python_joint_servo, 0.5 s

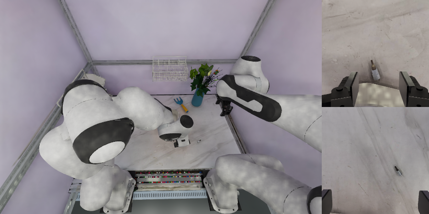R joints 1 -40 -1 -153 -1 113 46, 335 -308 319, 1 0 -100, -100 1 -1, 85. L joints -80 4 23 -151 23 155 44, 250 -46 88, 18 8 -98, -22 97 4, 42. Camera -117 53 893, 63 -1 -77, -1 -100 0
right.servo_j([0.014, -0.703, -0.018, -2.668, -0.019, 1.974, 0.802])
right.gripper.move(0.085)
left.servo_j([-1.399, 0.079, 0.409, -2.639, 0.406, 2.713, 0.775])
left.gripper.move(0.042)

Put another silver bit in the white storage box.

left.servo_j([-1.397, 0.054, 0.419, -2.660, 0.439, 2.745, 0.753])
